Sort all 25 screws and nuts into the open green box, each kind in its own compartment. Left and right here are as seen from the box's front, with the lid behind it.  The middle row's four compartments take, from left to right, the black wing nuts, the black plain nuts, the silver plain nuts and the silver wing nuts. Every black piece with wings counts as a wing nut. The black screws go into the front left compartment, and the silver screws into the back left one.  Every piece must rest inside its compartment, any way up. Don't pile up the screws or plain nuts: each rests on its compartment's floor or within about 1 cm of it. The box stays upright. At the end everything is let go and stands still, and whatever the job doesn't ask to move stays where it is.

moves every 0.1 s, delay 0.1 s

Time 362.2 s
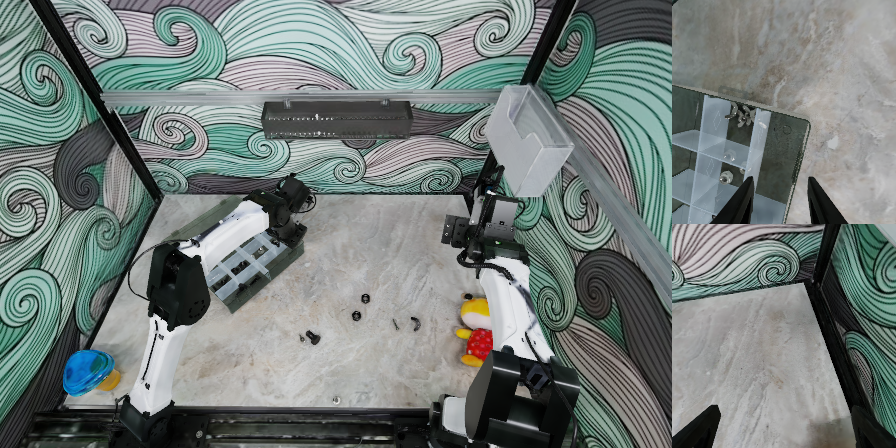C549 R580654382516563576598500479092 L464687400500592540586520454038

L532500473503490494500
L527500479503493495500
L529501479503493495500
L528501479503491495500
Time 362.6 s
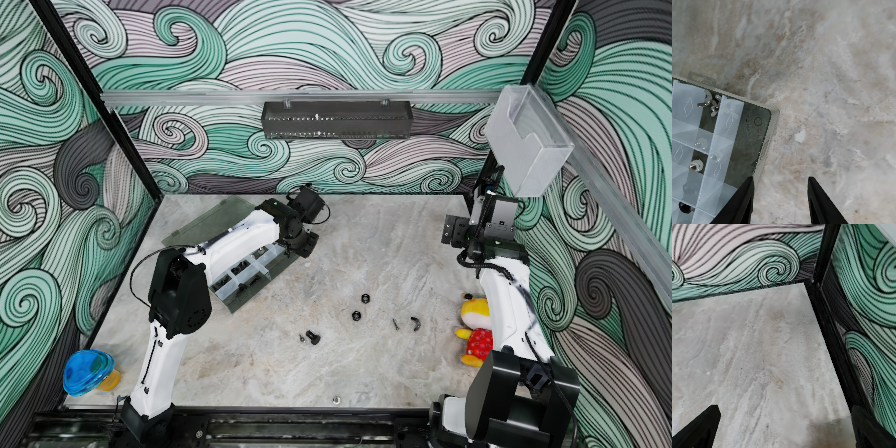C549 R580654382516563576598500479092 L473687392501591541590517460038

L531502474503489494500
L523501480503492496500
L527501477503492495500
L527501477504491495500
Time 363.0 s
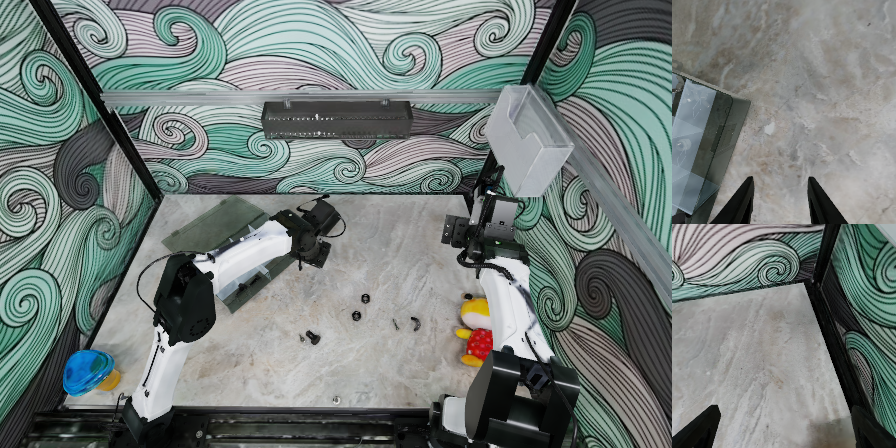C549 R580654382516563576598500479092 L481689385501591542593514466038

L531503474504490495500
L523502479503492496500
L525503478503492496500
L525505477503491496500
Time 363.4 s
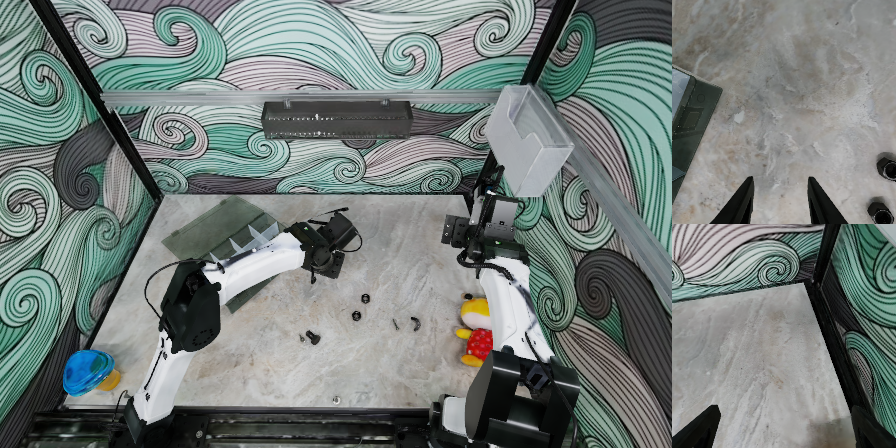C549 R580654382516563576598500479092 L490689378503590544595511472038

L529508474503490496500
L523508480502492498500
L526511478502492498500
L526514478502491498500
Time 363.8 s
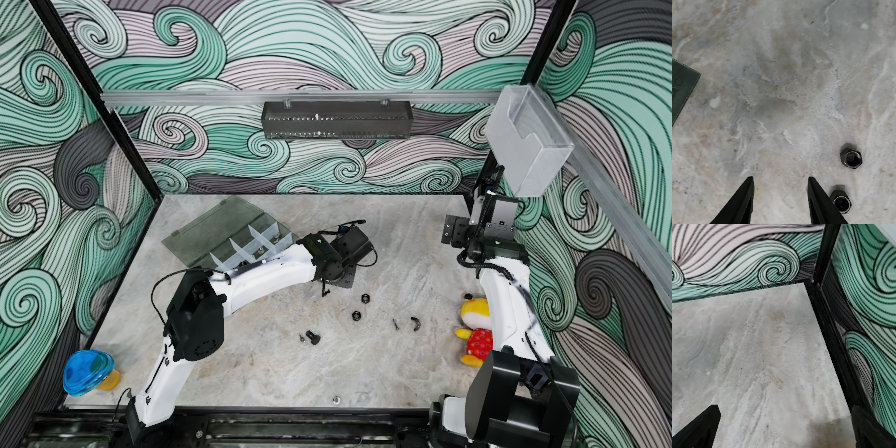C549 R580654382516563576598500479092 L498688370505588547597506478038

L528520473501490499500
L520522478500492501500
L522522476500492502500
L521521476501491502500
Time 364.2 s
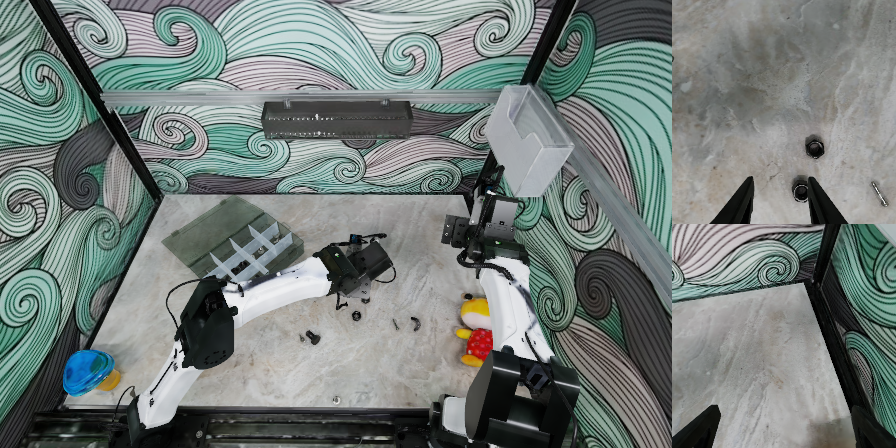C549 R580654382516563576598500479092 L507688363507587550599501485038

L523520475502491501500
L517520477501493502500
L510526486500494504500
L504530497500495504500
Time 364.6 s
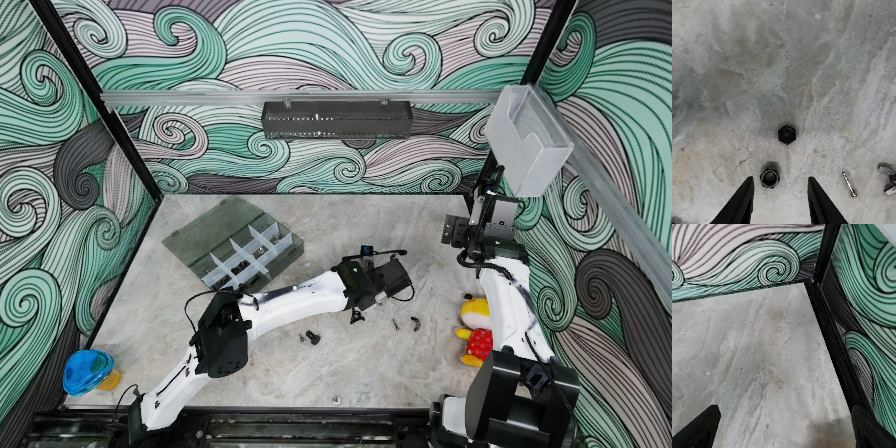C549 R580654382516563576598500479092 L516690357507585551600498490038

L501533503500496505500
L498533504500497505500
L500530505500497504500
L501526506501497503500
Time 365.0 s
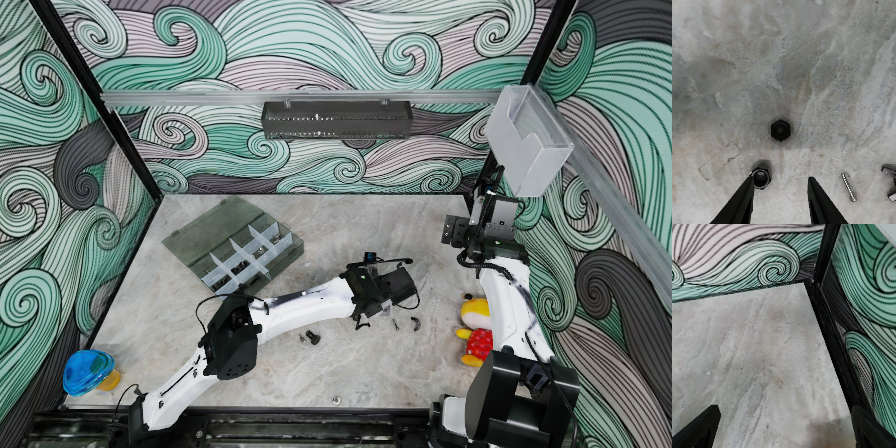C549 R580654382516563576598500479092 L517695356505586551600499493038

L501525506501498503500
L501524506501498503500
L501523506501498503500
L501522505501498503500
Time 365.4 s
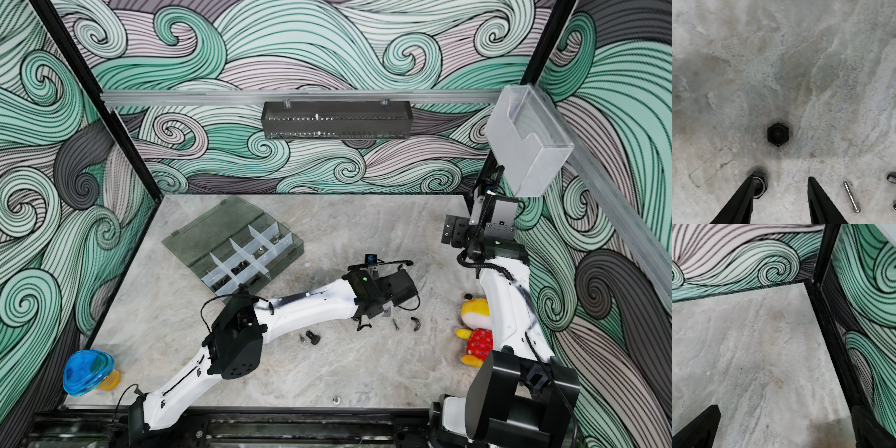C549 R580654382516563576598500479092 L518698357504586551600499494038

L500520504501498503500
L499518503501499503500
L498516503501499503500
L498516502501499503500
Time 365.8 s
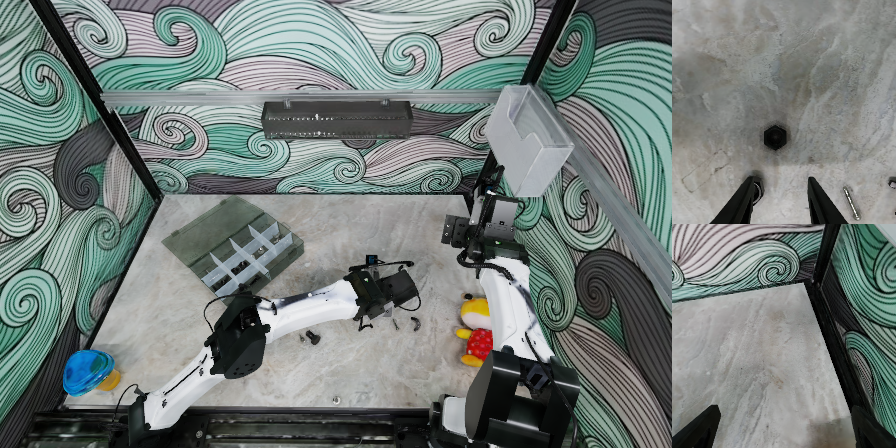C549 R580654382516563576598500479092 L519699357505585552600498494038

L497516502500499504500
L496517502500499504500
L496517501500499504500
L496517501500499505500
L496517501500499505500
L496517501500499504500
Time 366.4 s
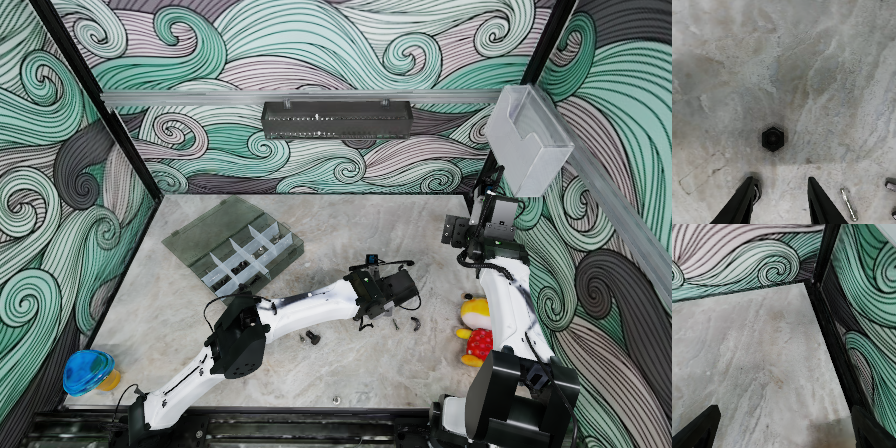C549 R580654382516563576598500479092 L519699358505585552600497494038

L495517501500499505500
L495518501500499505500
L495518501500499505500
L495518501500499505500
L495518501500499505500
L495518501500499505500
L496516500500499504500
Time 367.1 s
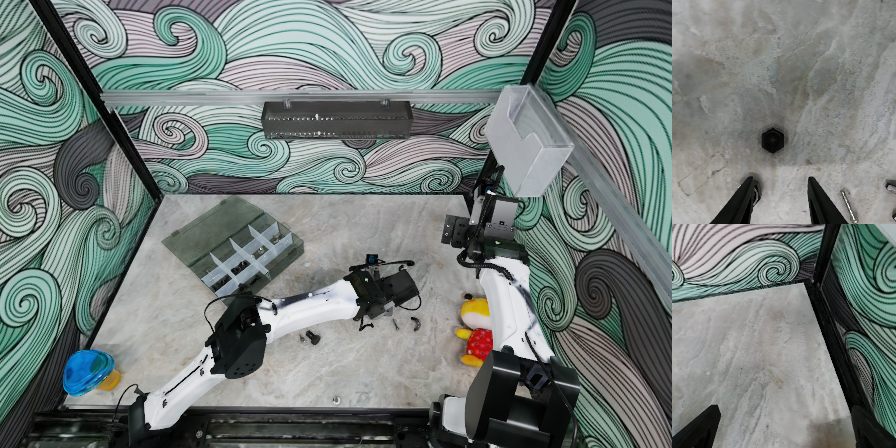C549 R580654382516563576598500479092 L519700358504585552600498495038

L497510500
L498503500
hold
hold
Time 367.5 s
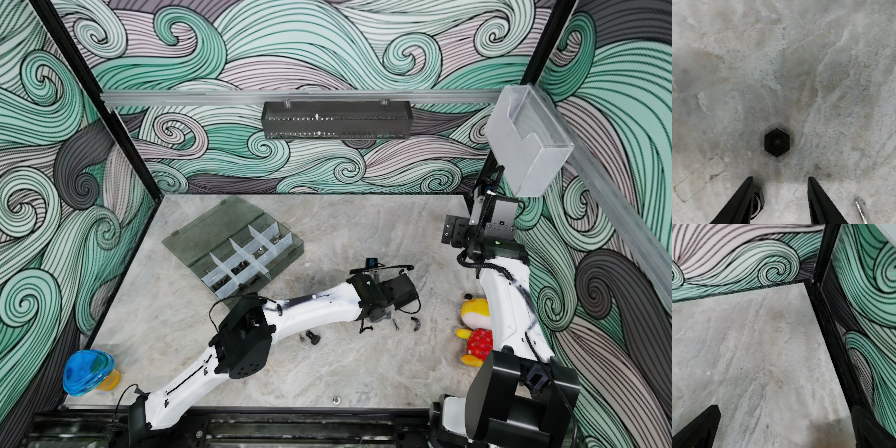C549 R580654382516563576598500479092 L518703358502585552600501495039

L498507505
L498513509
L498517511
L497521510
L497521507
L499518504499502502500
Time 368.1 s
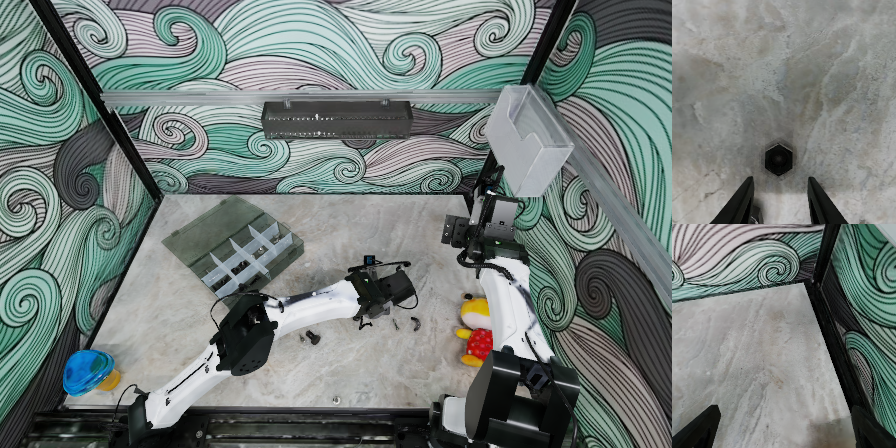C549 R580654382516563576598500479092 L518707362502585553600500498039

L500515504499502502500
L500513504
L500513504
L501509505
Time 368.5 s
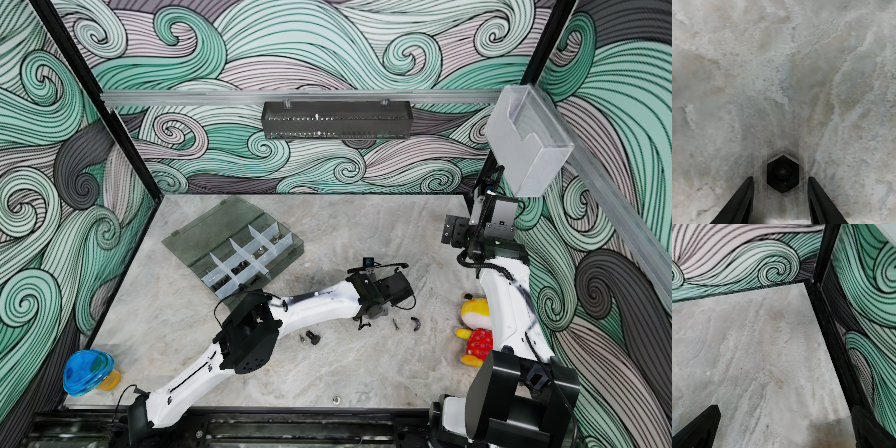C549 R580654382516563576598500479092 L517710363500585552600501498039

L503505503
L503503502
L503502500
L503502500
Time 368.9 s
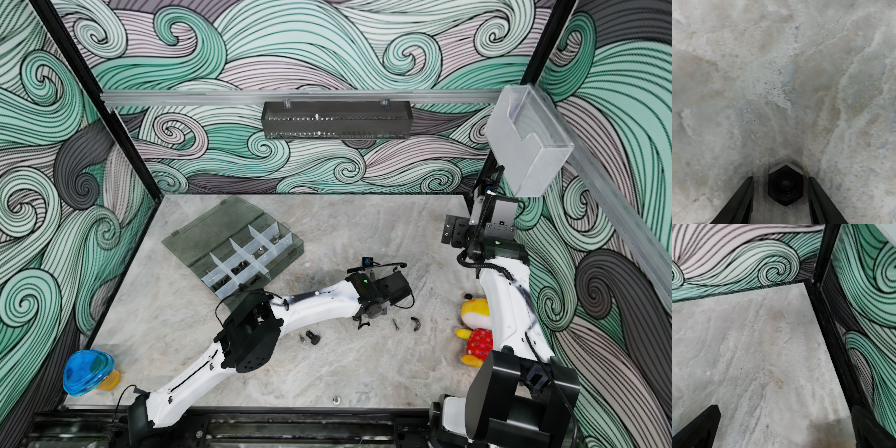C549 R580654382516563576598500479092 L517711364500585553600501498039

L503502500
L502502500
L503502500
L503502500
L502502500
L502502500
L503501500
L502501500
L502502500
L502502500
L502501500
L502501500
L502502499
L502501500
L502502500
L502502500
L502502499
L502501500
L502502499
L502502499
L502502499
L502501500499502500462
L502502500499502500462
L502502499499502500479
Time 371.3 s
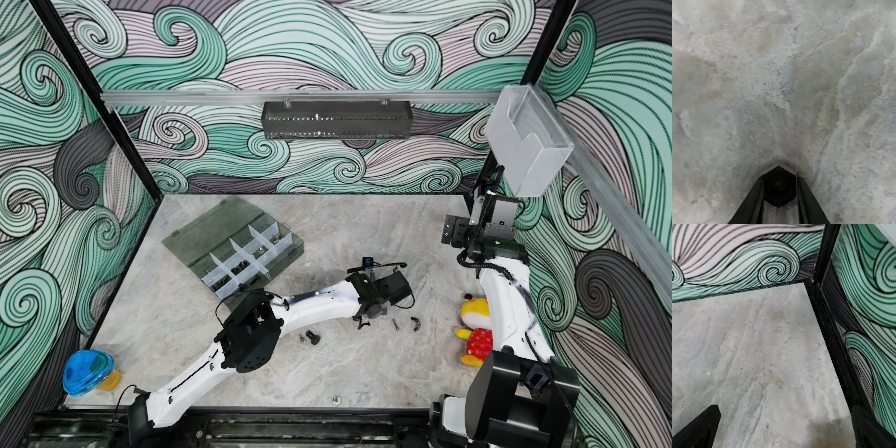C549 R580654382516563576598500479092 L517712364500585553600501498023

L502502499499502500479
L502502499499502500479
L502502499
L502502499
L502502499
L502502499
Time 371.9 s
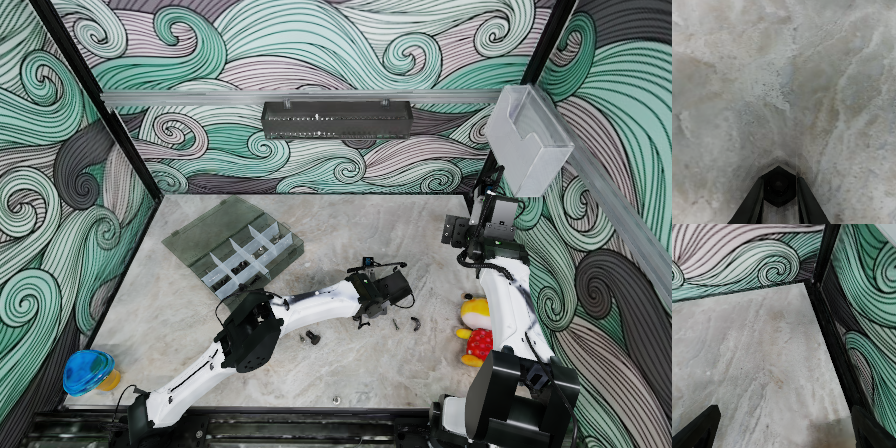C549 R580654382516563576598500479092 L517711364500585553600502497023

L502502499
L501502499
L501502499
L501502499
L501502499
L501502499
L501501499
L501501499
L501502499
L501502499
L501502499
L501502499
L501502499
L501501499
L501502499
L501501499
L501501499
L501502499
L501502499
L501501499
L501502499
L501489499
L500477498
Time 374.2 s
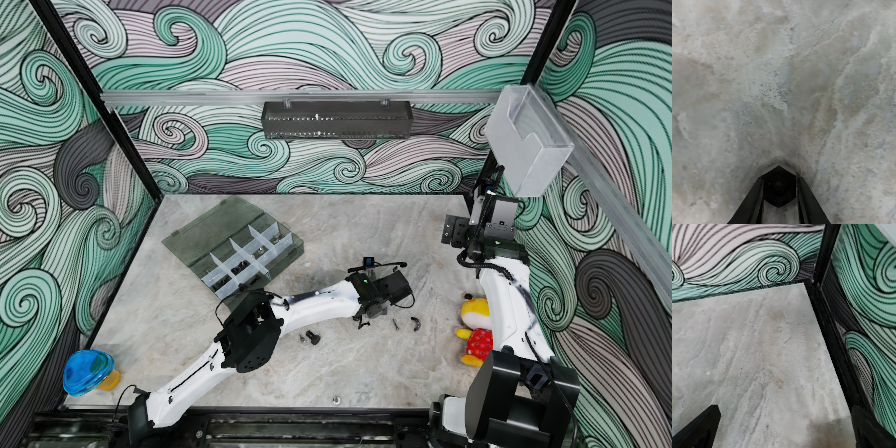C549 R580654382516563576598500479092 L517711364501585553600501496023

L485464502498499498490
L468457506496497497490
L455459508495496495490
L455455513496495492490
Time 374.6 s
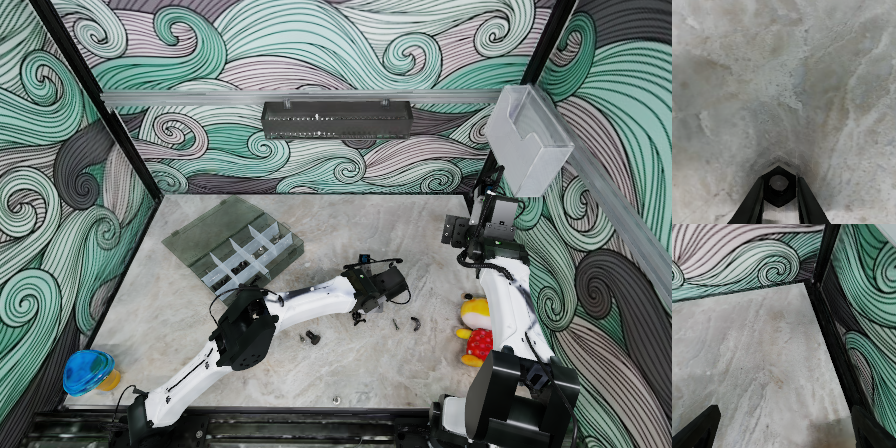C549 R580654382516563576598500479092 L512708365499587549600503497023

L460458513497496489490
L466465511498497488490
L467471508497497489490
L468472508497497489490
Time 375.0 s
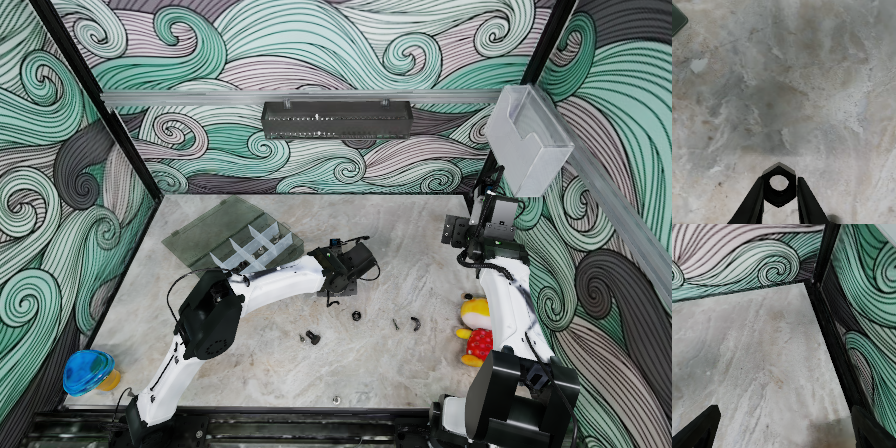C549 R580654382516563576598500479092 L494700370500590544600497505023

L468471509498497488490
L466470509499497488490
L465469509499497488490
L466469509499497488490
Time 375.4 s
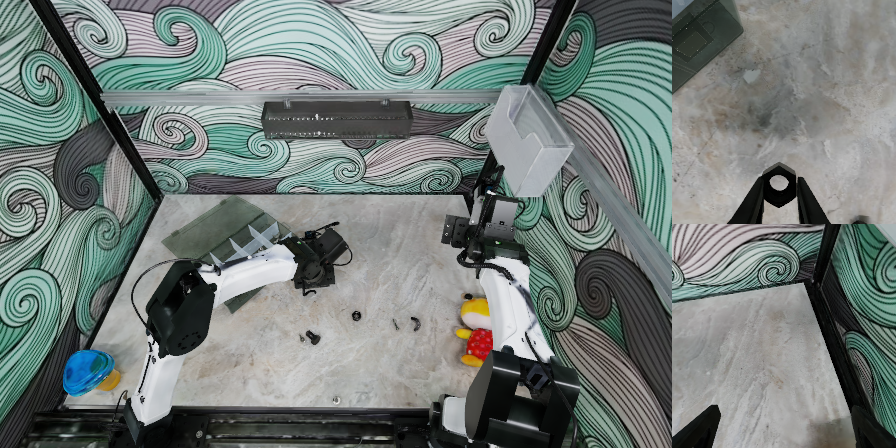C549 R580654382516563576598500479092 L482697373503592540599491511023

L466471509499498488490
L466472507499498489490
L465474507499498489490
L466475507499497489490
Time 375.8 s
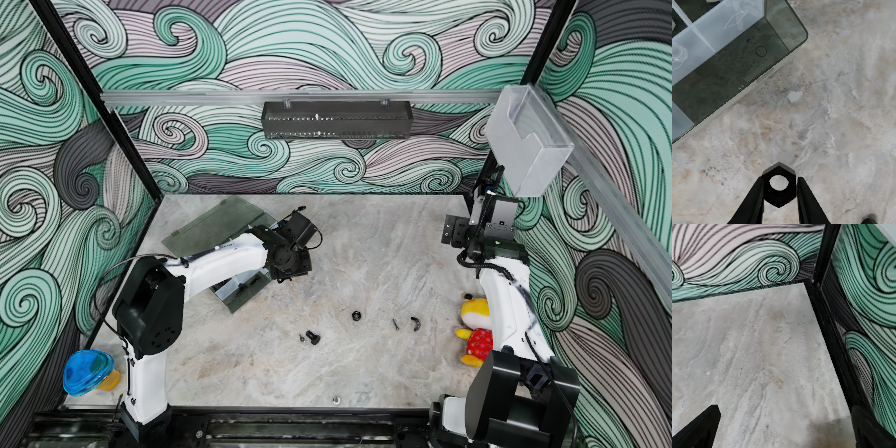C549 R580654382516563576598500479092 L466692378509593536597483519023

L465476507499497488490
L465478506500497488490
L464480506500498488490
L465481506500498489490
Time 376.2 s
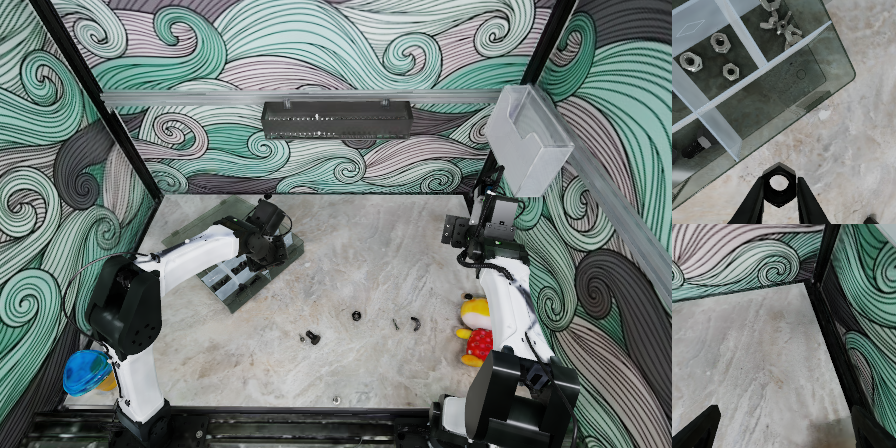C549 R580654382516563576598500479092 L454690382513593534594477526023

L466482508501498489490
L467484507501498489490
L471485505502499489490
L480485503502500490490
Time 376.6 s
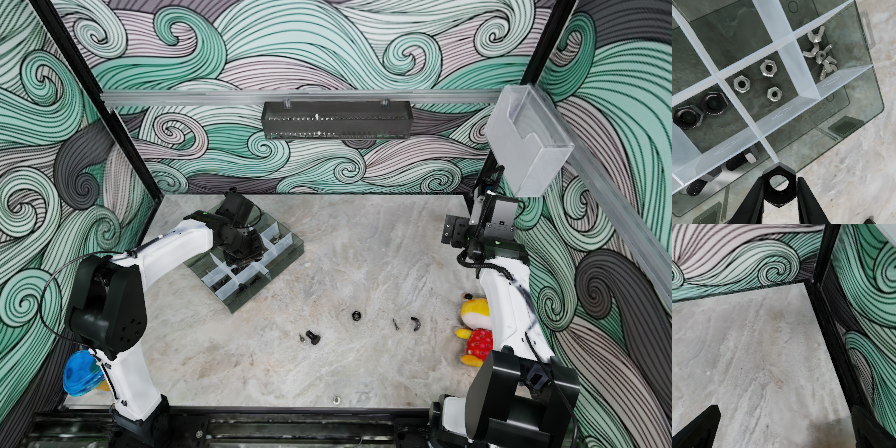C549 R580654382516563576598500479092 L439689385518593532590471533023

L489490502503501492490
L495493501504501493490
L497497500504501494490
L498497500504501495490
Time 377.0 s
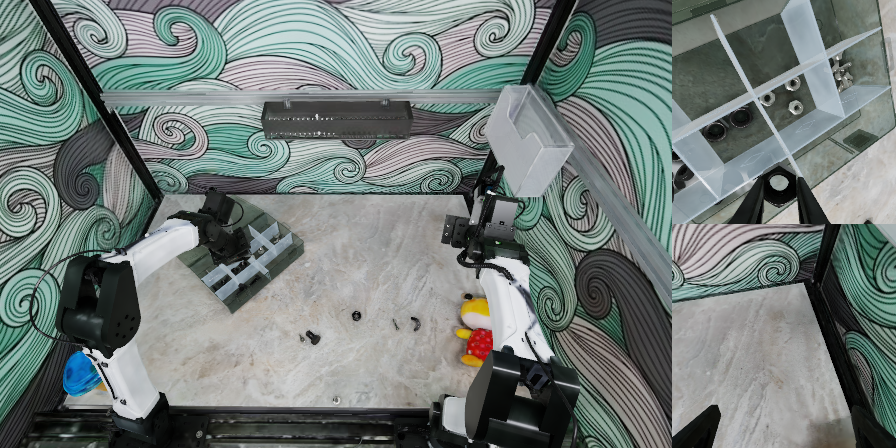C549 R580654382516563576598500479092 L433692386522592531587467536023

L498494502505501495490
L498493504505501496490
L499494503504501496490
L499494502504501496490
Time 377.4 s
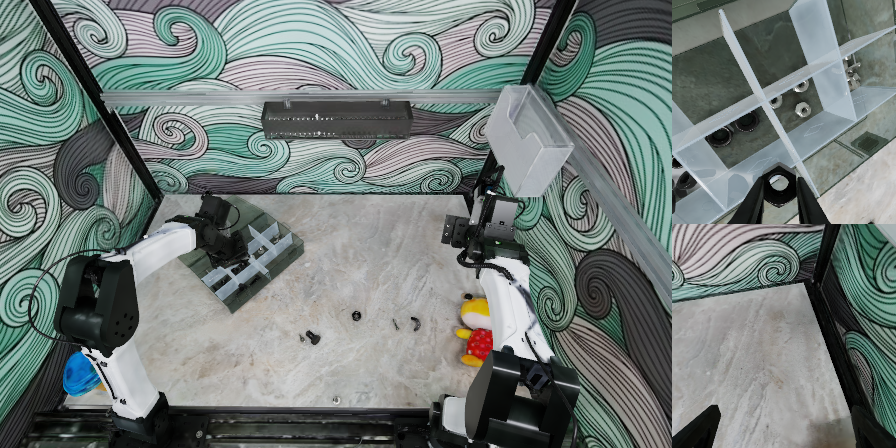C549 R580654382516563576598500479092 L431693387524592532587465536023

L499497501503501496490
L500497500502501496490
L502495500502501497490
L504494500503501497490
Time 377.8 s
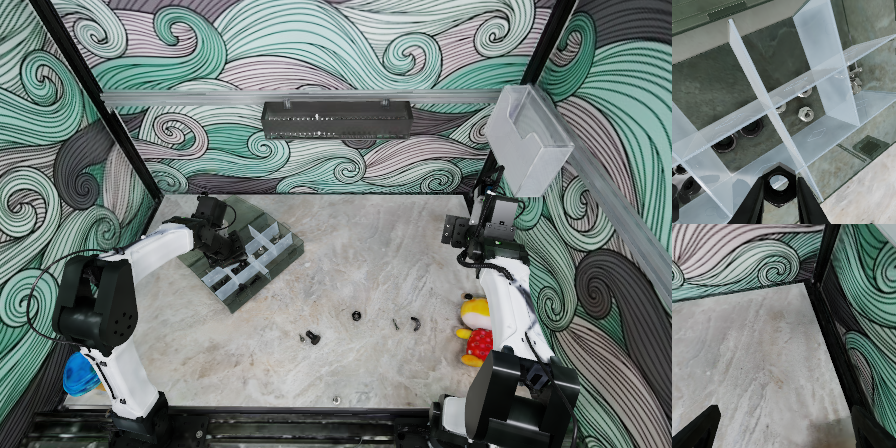C549 R580654382516563576598500479092 L429694388525591533586464536023

L504494499502501497490
L504494499502501498490
L504494499502501498490
L504494499502501498490
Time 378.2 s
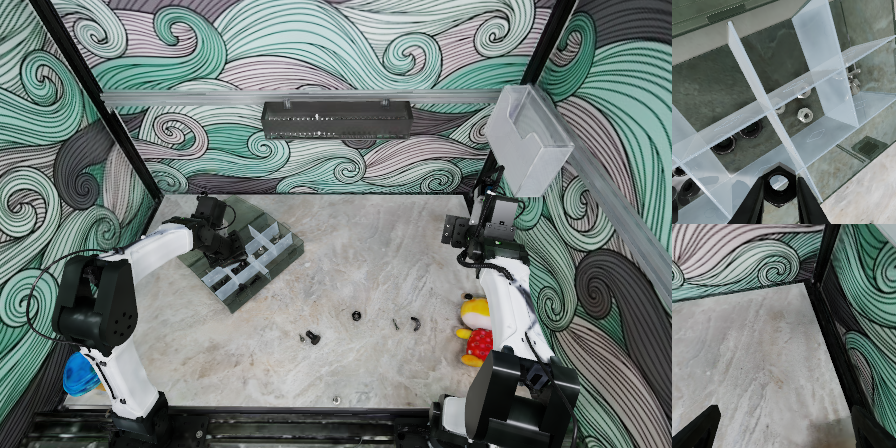C549 R580654382516563576598500479092 L429694388525591533586463536023

L504494499502501498490
L504494499502501498490
L504494499502501498490
L503494498
L503494498
L502493500
L502491501
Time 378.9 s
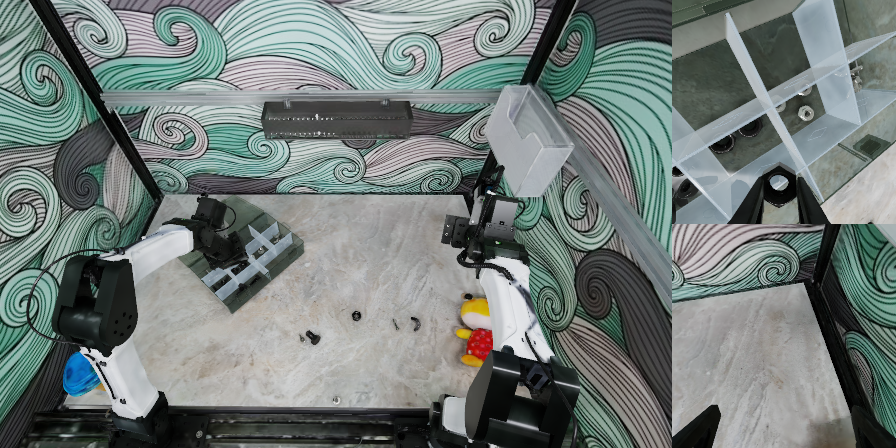C549 R580654382516563576598500479092 L430695387526591532586463536023

L501491501
L501491501
L501491501
L501491501
L501491501
L501491501
L502492501
L501494500
L501497500
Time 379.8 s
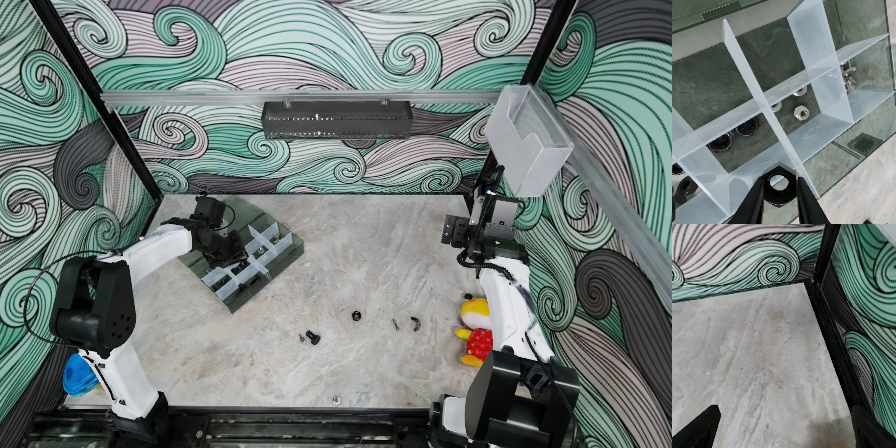C549 R580654382516563576598500479092 L430693387527590534585461535023

hold
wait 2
L500507500
L501513500
L501517500
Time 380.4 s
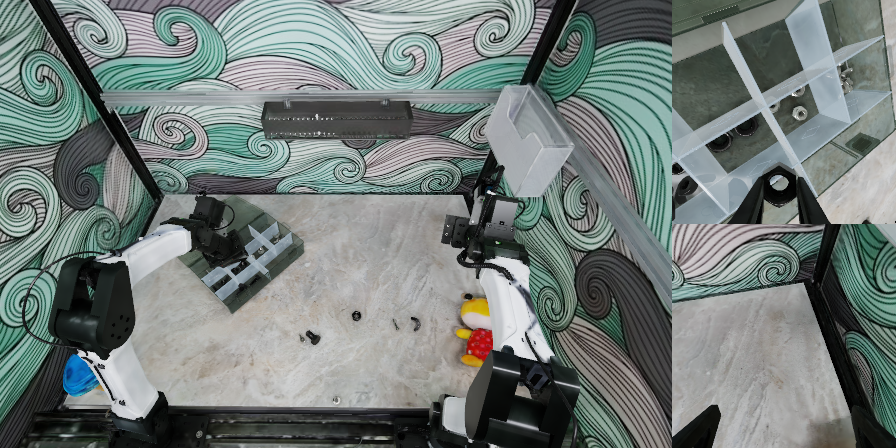C549 R580654382516563576598500479092 L430694387527590535585461535023

L501517501
L501516502
L501517502499501500490
L500519501
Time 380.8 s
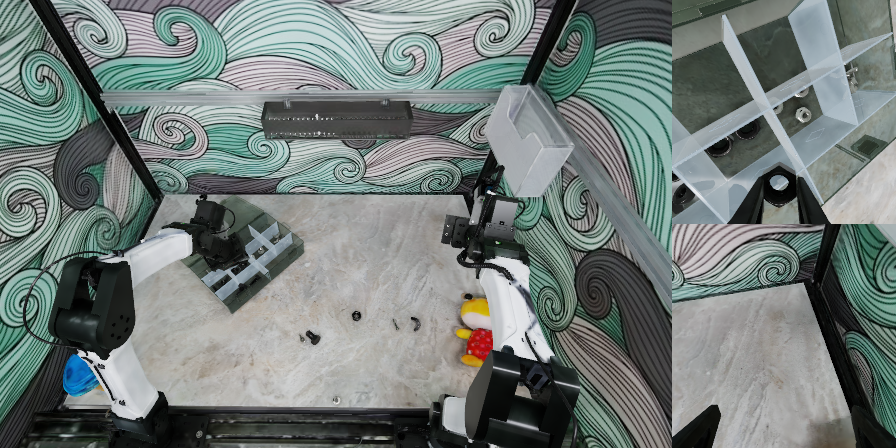C549 R580654382516563576598500479092 L430695388527589536585460534023

L500521501
L501524500
L501522499497501500490
L500519498497500501490
